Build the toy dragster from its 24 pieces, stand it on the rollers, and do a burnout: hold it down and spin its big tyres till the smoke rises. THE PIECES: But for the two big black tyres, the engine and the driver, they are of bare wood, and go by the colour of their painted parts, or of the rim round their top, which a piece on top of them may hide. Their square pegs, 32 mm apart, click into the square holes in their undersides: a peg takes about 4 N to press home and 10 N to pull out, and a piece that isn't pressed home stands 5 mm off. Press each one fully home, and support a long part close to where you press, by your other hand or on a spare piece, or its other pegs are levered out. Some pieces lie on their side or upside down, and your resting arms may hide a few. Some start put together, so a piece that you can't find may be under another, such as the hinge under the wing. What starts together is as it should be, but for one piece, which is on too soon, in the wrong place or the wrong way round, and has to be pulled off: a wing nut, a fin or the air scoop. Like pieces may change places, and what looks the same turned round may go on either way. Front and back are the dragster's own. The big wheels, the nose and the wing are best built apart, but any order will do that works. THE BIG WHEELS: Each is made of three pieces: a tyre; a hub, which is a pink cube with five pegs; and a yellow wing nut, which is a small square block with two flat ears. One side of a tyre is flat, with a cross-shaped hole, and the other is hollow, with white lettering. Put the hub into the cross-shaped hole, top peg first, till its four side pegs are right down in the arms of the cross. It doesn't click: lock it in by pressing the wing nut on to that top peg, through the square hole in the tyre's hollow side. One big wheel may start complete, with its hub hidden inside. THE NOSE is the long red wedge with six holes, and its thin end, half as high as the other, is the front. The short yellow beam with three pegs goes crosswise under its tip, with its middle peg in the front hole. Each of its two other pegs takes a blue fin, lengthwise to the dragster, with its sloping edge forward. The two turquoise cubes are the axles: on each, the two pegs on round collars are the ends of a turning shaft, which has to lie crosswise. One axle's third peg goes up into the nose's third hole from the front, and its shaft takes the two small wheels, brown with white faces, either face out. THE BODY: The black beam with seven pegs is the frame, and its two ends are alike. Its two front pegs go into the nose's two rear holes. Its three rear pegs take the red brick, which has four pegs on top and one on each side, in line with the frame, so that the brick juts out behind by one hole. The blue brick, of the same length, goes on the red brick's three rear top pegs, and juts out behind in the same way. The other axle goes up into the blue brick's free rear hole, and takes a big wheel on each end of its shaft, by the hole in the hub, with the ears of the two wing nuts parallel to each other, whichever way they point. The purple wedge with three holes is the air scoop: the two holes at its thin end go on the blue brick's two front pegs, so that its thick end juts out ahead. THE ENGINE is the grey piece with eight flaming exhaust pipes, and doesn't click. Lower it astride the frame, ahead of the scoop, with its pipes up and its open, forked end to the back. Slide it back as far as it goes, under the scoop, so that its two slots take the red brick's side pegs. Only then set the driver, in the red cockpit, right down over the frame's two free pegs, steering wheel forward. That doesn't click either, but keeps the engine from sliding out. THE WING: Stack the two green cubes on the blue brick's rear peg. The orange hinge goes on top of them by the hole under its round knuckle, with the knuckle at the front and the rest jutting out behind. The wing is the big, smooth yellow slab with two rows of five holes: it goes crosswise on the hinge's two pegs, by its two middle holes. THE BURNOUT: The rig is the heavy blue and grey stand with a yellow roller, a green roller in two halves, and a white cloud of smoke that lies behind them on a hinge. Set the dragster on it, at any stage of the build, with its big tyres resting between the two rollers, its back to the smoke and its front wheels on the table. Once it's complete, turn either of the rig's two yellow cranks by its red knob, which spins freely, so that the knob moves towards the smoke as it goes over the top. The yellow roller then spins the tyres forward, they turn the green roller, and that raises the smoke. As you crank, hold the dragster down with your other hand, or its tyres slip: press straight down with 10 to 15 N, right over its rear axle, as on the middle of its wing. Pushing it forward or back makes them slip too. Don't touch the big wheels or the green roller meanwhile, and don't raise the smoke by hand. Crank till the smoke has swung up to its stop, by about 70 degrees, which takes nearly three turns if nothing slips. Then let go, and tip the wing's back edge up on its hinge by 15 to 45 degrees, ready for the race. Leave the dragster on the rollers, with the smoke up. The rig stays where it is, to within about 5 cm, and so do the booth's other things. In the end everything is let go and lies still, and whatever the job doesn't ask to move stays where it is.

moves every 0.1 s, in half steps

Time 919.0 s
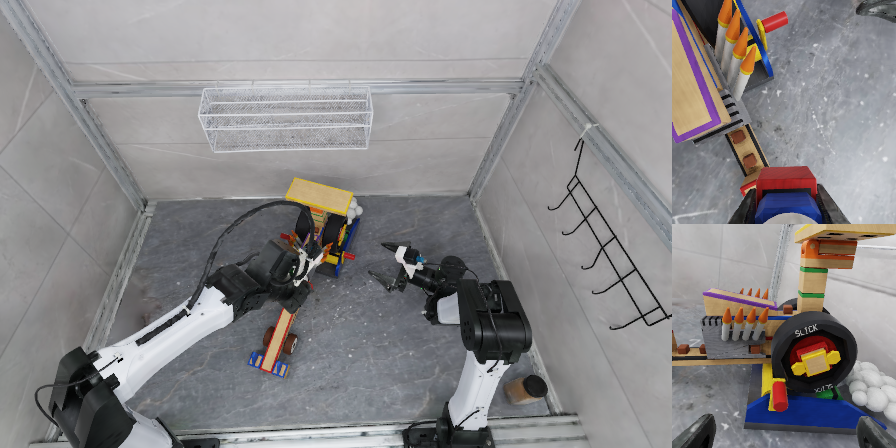C552 R529692369409498542541479589082 L485685344538581545576501435031

L468462537513442483490
L470484535513446487490
L474502533511450488490
L479504531511458488490
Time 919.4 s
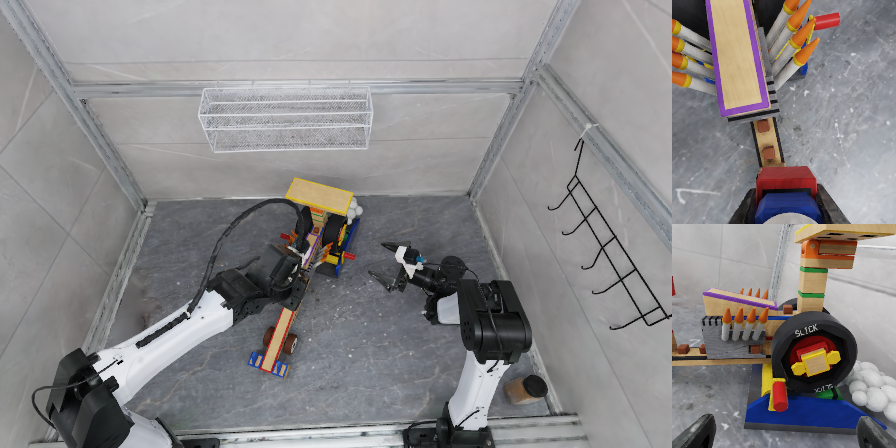C552 R529692369409498542541479589082 L480687347527580553589500454031

L482502533513462489490
L489506532512470491490
L495508530512476491490
L499504526510482492490
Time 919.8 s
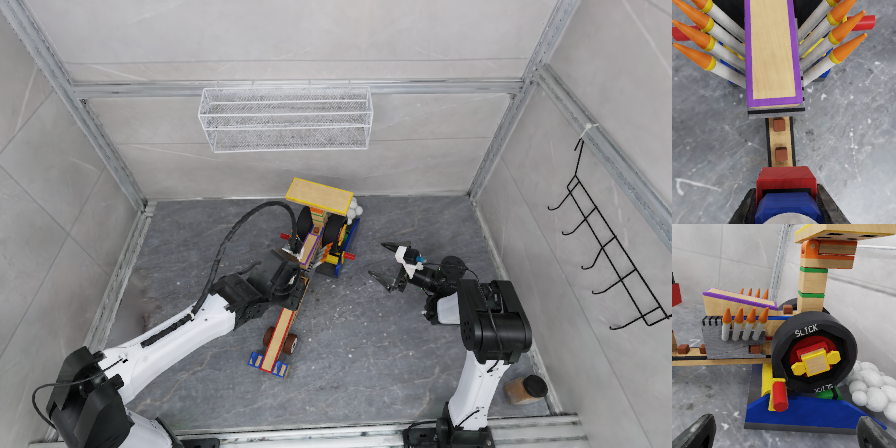C552 R529692369409498542541479589082 L478690348522579557593499464031

L503504524510488494490
L505502524510490494490
L503504522510492494490
L503506520510494494490
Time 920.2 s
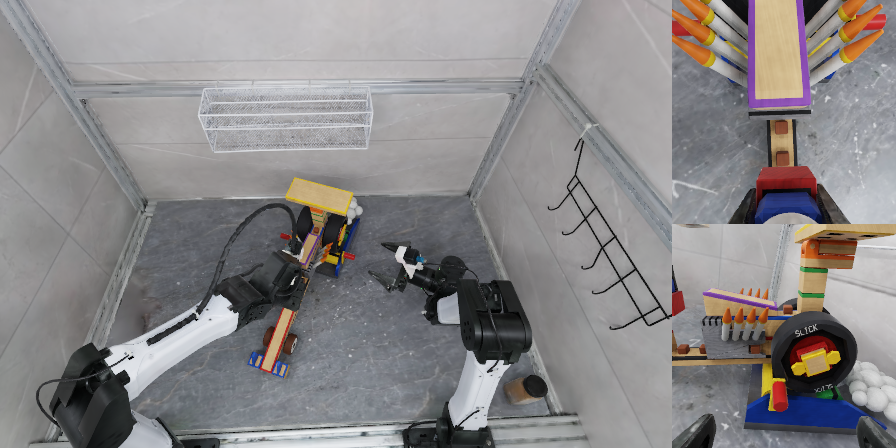C552 R529692369409498542541479589082 L478693349521579558594499467031

L503504520510494494490
L503502520508494494490
L505500522510494494490
L503496520508494496490
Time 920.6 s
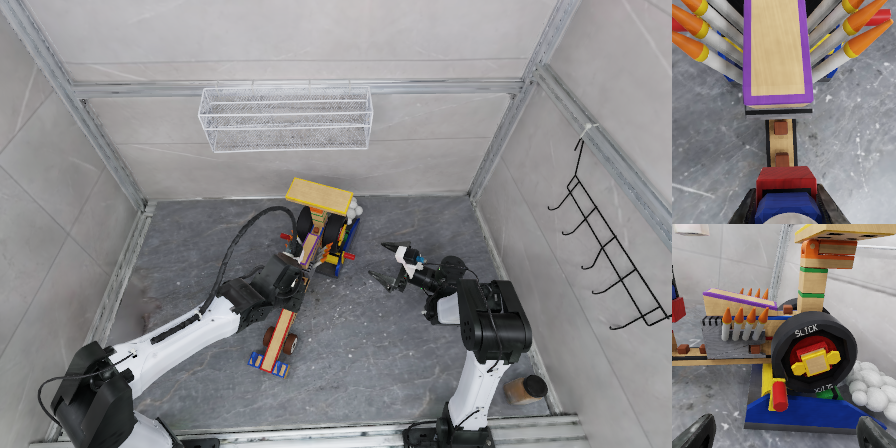C552 R529692369409498542541479589082 L478695349521579558594499467031

L503494518508494496490
L501490518508494496490
L501488518508494496490
L501488518508494494490
L501488518508494494490
L501488518508494494490
L503488518508494496490
